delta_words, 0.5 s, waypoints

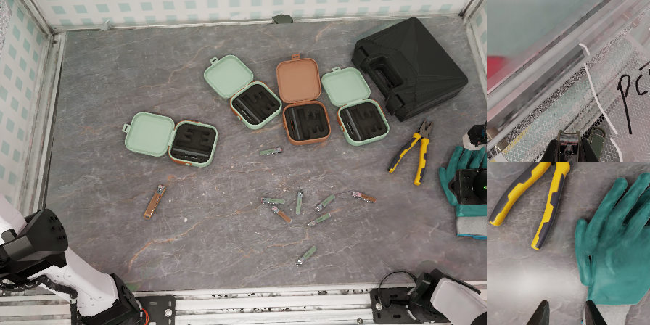R 431 778 256, -2 94 33, 100 1 3, 30. L -497 482 356, -63 65 43, 66 15 73, 19. Camera 880, -2 93 37, 100 2 0

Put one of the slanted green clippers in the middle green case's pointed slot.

R left 55 down 3 near 2 ccw 14 open 6 L right 4 down 1 cw 1 tipright 1 open 8
